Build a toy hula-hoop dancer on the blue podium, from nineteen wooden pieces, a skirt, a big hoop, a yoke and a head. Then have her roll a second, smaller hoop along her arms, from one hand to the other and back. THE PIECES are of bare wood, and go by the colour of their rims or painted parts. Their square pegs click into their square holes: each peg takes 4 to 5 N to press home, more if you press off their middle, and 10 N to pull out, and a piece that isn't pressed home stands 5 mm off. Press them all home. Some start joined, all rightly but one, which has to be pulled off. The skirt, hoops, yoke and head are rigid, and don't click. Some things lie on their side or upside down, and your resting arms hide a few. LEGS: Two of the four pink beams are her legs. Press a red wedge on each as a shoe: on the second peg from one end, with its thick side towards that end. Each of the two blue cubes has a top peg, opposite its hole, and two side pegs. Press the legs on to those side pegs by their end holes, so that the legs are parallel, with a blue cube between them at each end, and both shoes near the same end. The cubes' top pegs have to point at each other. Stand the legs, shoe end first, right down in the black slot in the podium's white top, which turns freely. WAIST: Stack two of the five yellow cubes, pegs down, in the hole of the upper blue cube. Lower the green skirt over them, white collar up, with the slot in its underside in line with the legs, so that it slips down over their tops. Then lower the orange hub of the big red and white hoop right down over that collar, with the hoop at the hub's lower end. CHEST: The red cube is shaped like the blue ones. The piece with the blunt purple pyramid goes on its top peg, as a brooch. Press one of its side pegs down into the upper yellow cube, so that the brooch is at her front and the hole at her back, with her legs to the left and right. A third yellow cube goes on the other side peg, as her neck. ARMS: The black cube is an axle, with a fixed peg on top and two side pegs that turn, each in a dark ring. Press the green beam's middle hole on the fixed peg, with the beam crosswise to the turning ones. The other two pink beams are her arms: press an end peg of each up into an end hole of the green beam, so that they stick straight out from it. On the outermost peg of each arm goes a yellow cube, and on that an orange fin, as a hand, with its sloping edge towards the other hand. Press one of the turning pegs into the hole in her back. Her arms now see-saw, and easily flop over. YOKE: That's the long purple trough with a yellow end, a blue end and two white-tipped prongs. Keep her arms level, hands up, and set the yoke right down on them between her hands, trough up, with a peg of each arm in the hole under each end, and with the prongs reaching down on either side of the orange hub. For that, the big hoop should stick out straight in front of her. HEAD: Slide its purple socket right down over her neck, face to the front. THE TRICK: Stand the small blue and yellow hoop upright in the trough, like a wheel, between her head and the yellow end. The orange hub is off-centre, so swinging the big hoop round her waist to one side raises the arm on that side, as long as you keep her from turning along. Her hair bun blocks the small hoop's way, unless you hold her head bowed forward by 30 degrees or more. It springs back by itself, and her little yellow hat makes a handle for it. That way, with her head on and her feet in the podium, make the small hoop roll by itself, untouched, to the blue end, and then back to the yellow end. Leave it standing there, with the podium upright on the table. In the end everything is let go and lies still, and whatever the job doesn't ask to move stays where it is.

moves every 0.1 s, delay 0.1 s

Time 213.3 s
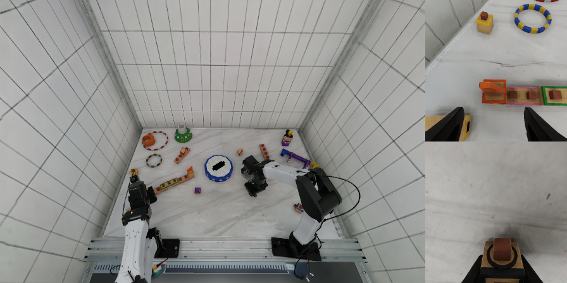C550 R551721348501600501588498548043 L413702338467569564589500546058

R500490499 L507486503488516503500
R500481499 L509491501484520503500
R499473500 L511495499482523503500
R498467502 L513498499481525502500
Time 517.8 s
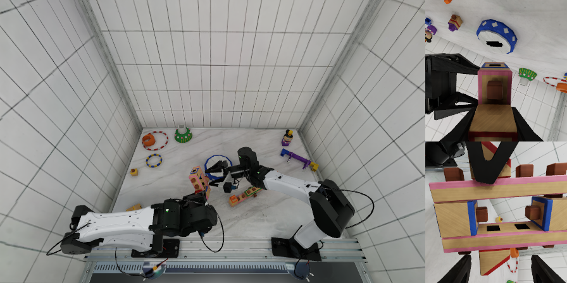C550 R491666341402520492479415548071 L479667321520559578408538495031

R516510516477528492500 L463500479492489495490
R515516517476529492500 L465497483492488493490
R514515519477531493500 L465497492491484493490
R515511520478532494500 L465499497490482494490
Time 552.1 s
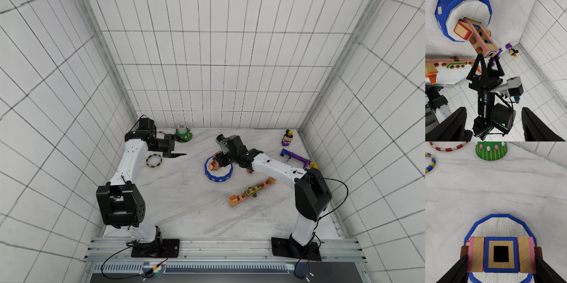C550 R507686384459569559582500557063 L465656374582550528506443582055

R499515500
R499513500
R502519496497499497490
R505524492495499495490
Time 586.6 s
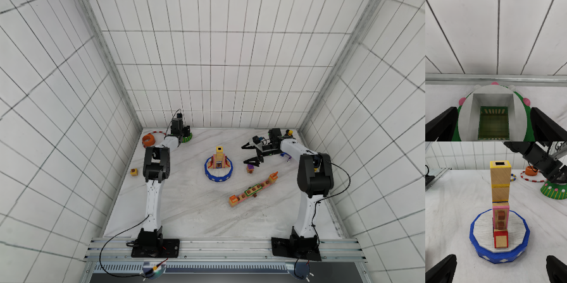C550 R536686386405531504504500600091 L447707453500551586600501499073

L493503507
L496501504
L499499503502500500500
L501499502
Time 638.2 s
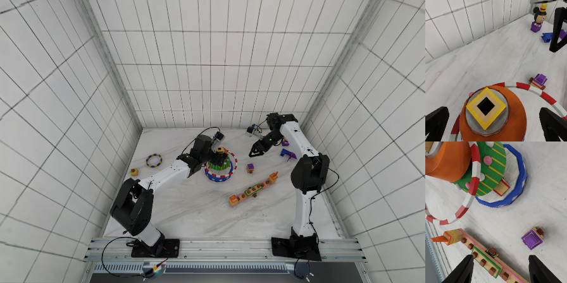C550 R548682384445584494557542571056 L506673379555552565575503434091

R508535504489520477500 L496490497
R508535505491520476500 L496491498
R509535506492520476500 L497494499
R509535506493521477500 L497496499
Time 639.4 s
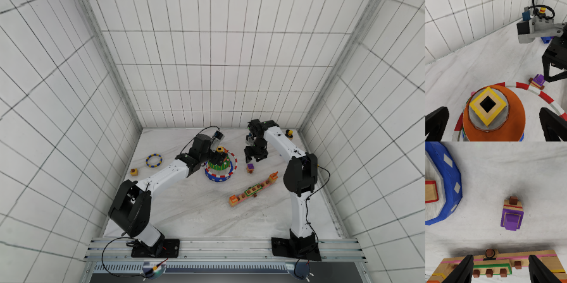C550 R551697382493600497598507520056 L505671379555552565575502434091

R506524509503506492500 L499498500
R505524507502504493500 L499497500
R503522507502503494500 L499497500
R503520506502502494500 L499497500
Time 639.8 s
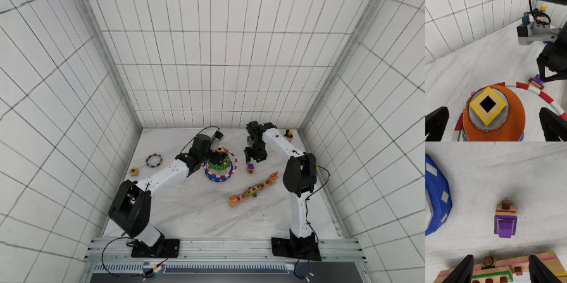C550 R552699382497600499599503514056 L505671379555552565575502434091

R503521505501501495500 L499498499
R503521504501501495500 L499498499
R503520504501500495500
R503517504501500495500
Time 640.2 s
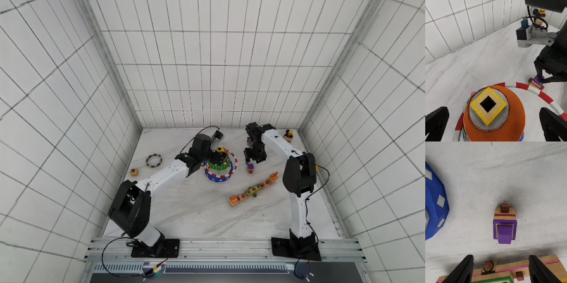C550 R552702383498600500599502512056 L505671379555552565575502434091

R502515505501500495500
R503514504501500496500
R503514504501499496500
R503514504500499496500
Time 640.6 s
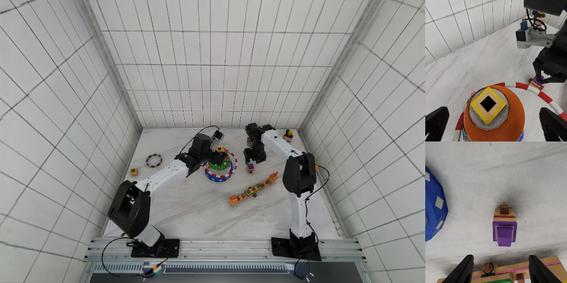C550 R552703383499600500599501511056 L505671379555552565575502434091

R503513503500499496500
R503513503500499496500
R503513503500499496500
R503513503500499496500
R503513503500499496500
R503512503500499496500
R502512501499499497500
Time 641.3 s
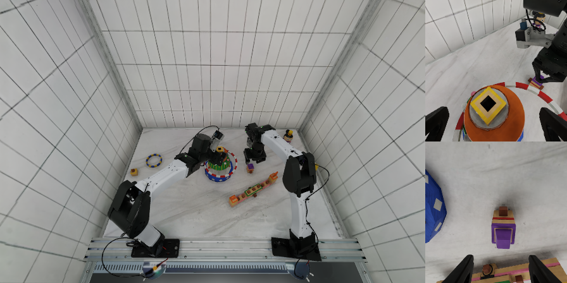C550 R552703383500600501599500511056 L505671379555552565575502434091

R501510500
R501508500
R501507500
R501506500
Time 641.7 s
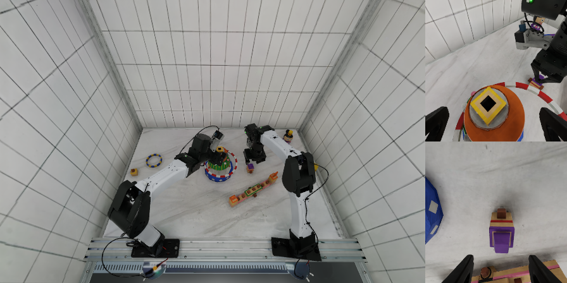C550 R552704384501600501599499512056 L505671379555552565575502434091

R500506500
R501506500
R501506500
R500506500
R500506500
R500506500
R501506500
R501506500
R500505500
R500504500
R500503500
R500503500
R500503500
R500504500
R500503500
R500503500
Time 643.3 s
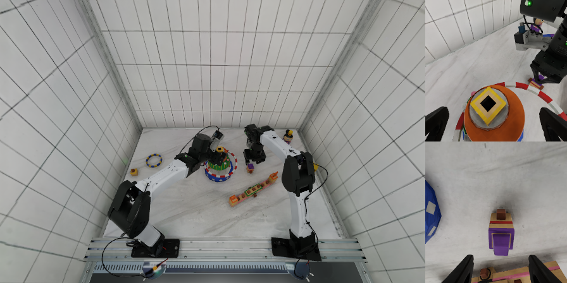C550 R552705384502600501599498512056 L505671379555552565575502434091

R500502500
R500502500
R500502500
R500502500
R500502500
R500502500
R500502500
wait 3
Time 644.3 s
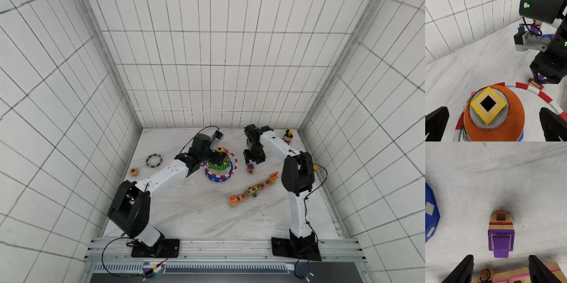C550 R552706384502600500599498512056 L505671379555552565575502434091

hold
R500507500
R500514500
R500513500
R500513501
R500511503
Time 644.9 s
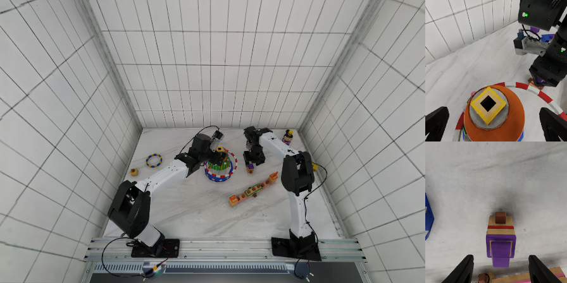C550 R553709383502600499599498512056 L505671379555552565575502434091

R500512502
R500509502
R500509502
R500508502
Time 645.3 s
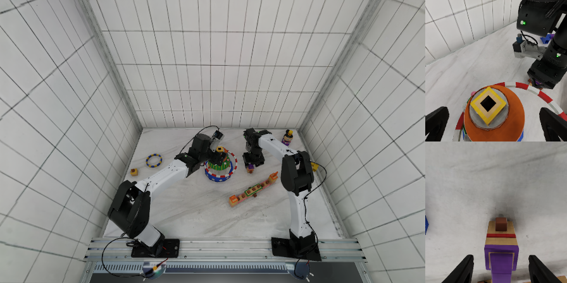C550 R553713383502600500599498512056 L505671379555552565575502434091

R501506501
R501507501
R501508501
R501506501
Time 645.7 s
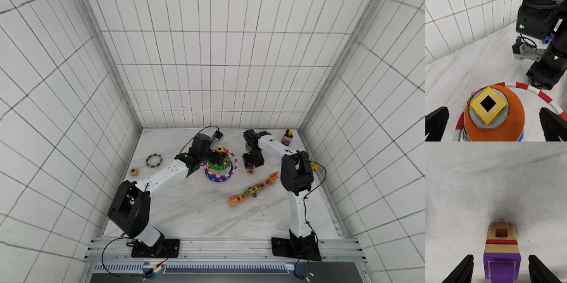C550 R552715384502600500599498512056 L505671379555552565575502434091

R501504500
hold
hold
hold
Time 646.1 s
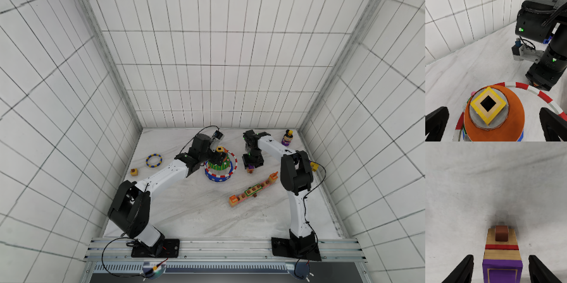C550 R552716384502600500599498512056 L505671379555552565575502434091

hold
R501500500500500500460
R500499500501500500460
R500499500501501500463
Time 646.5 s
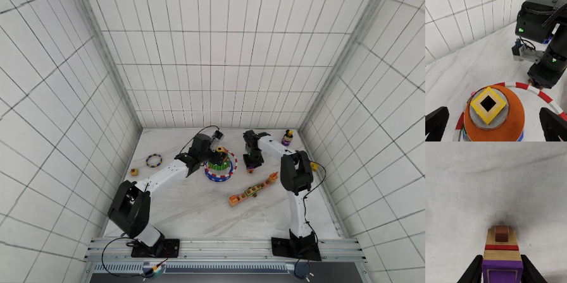C550 R552716384502600500599498512034 L505671379555552565575502434091

R500499500501501500470
R500499500501501500470
R500499500501501500470
R500492500 L499499501499502502500
R500484501 L497497502499504504500
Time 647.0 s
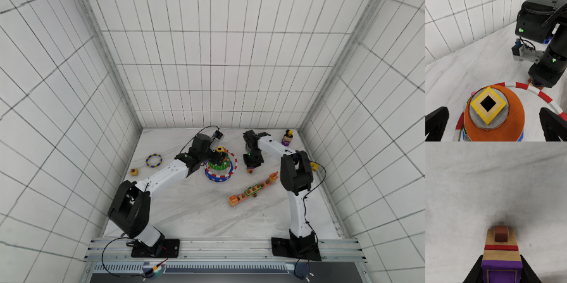C550 R552716384502600500599498512031 L505671379555552565575502434091

R500471501 L495497502498507506500
R499458501501500500490 L494501500496509509500
R497447502504499500490 L494508498495511511500
R496443499505498499490 L494513496493513512500
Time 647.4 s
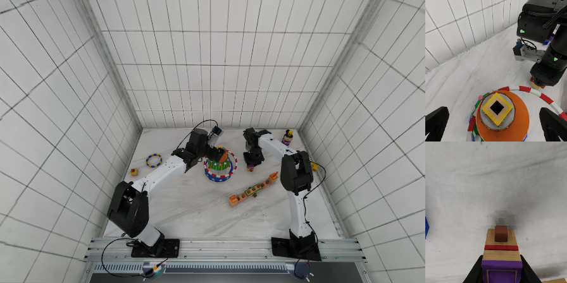C550 R552713384502600500599498512031 L503666380556552564573504432091

R497450495504498499490 L496520496492512511500
R495444495507497499490 L496523495491512510500
R494439497511496499490 L496523494492512510500
R493438498513496499490 L496521495492512509500
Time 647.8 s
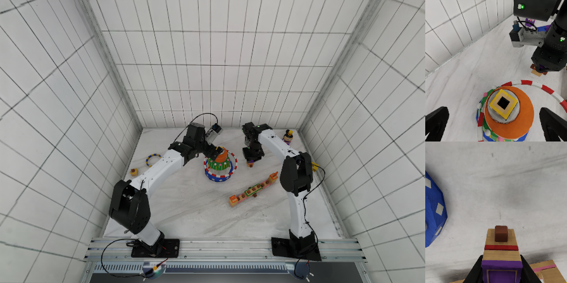C550 R550701385504600504599495515031 L500664381558558557565508425091

R491435499516495499490 L495518495492513508500
R490436500517495499490 L495518495492514508500
R490440501517495499490 L495519494492514508500
R489440502520495500490 L495519493492515507500
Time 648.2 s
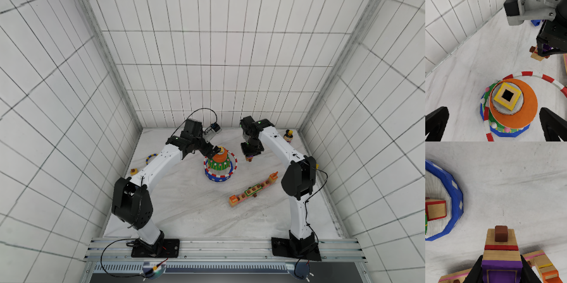C550 R546687386505598517598492520031 L497664382559563550558510419091

R488439502522494500490 L494520492491516506500
R490444503520495500490 L494519493491514505500
R487442505523495501490 L494519492491516504500
R485441508526496502490 L493518491490517504500
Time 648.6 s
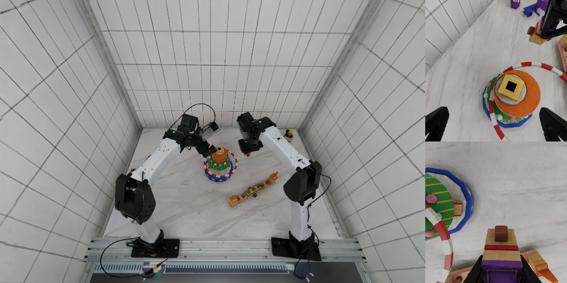C550 R541675385505595531596486525031 L494664382561567541548510413091

R488449507523497502490 L495518491491515503500
R485446507525497503490 L493518491490517501500
R484445507527497503490 L492519488489519500500
R481445507529497504490 L489518490489522497500
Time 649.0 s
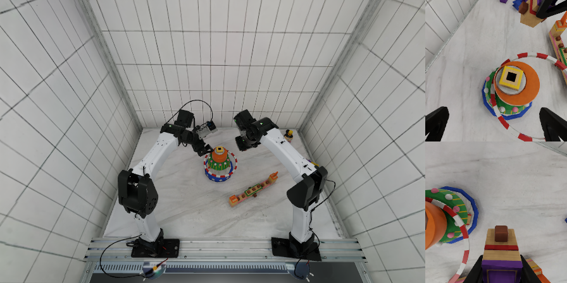C550 R536665385504587548595481527031 L491664383564570531537508407091

R478443507531497505490 L487519488489523495500
R479443508532498507490 L487518486489524491500
R480444509532499508490 L487517484490524487500
R481448509531500510490 L487515484491522483500
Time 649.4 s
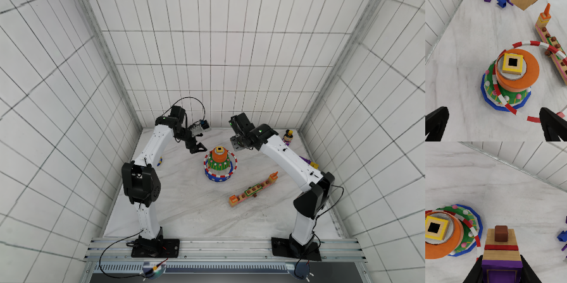C550 R529656384500575566593476528031 L484665385571568517520503402091

R482449509530501511490 L486513485493520479500
R483451507529502512490 L487512487495517476500
R484451506528502513490 L488510489497514474500
R485453505527503513490 L490509491498510475500
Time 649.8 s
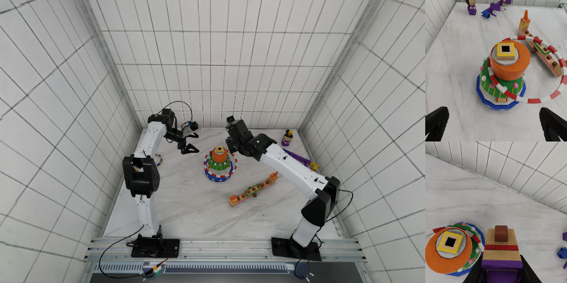C550 R523652384496560580593473525031 L476668385582556504505501400091

R486453504526503514490 L492509493499507475500
R487455503525503515490 L496508493498505479500
R488457502525503515490 L499511492496503483500
R489458501524503516490 L503511492494502488500
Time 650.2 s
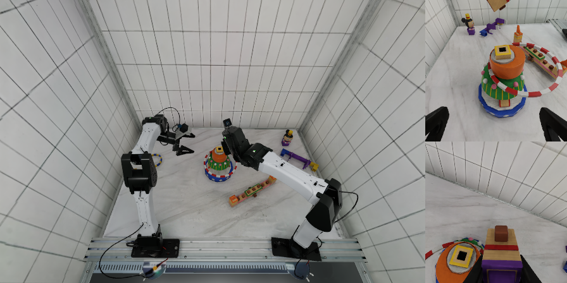C550 R517651384493546588594474521031 L471669386591541502499507400091

R490458501523503516490 L505511492492502491500
R490460500522503517490 L504509493492501493500
R491461499522504518490 L504510494491501494500
R492463498521504518490 L504511494490501495500
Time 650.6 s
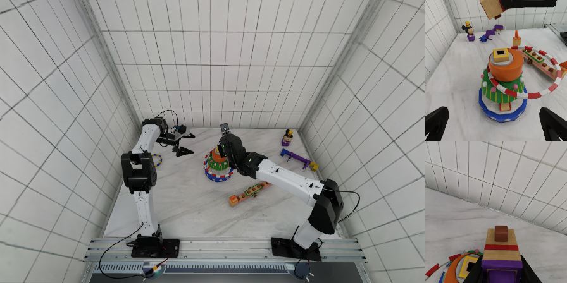C550 R513651383491533594596477517031 L471669385593536502498509400091

R493465497520504518490 L503511494490501495500
R494467497519503518490 L503511494490500495500
R495472497518503518490 L503511494490500495500
R494477498517503517490 L503510494490500495500
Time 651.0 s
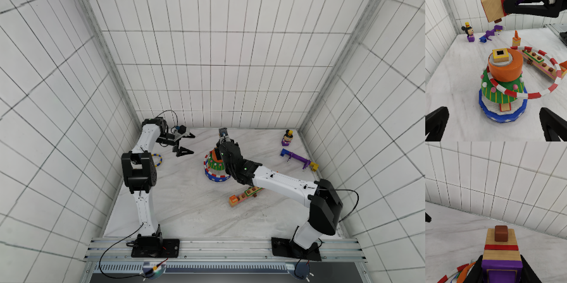C550 R510652382490521597598483513031 L471669385593536501498510401091

R494482498516503517490 L503510494490500495500
R493490498514503516490 L503510494490500496500
R493498499512503515490 L503511494490500496500
R495501499511502513490 L503511494490500496500
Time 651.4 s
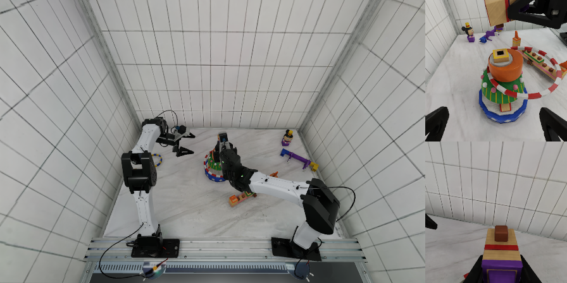C550 R508655380491511599599490510031 L471669385593536501498510401091

R497499500510502512490 L503511494490500496500
R499495500509502511490 L503511494489500496500
R499487500508501511490 L503511494489500496500
R499487499507501510490 L503510494490500496500
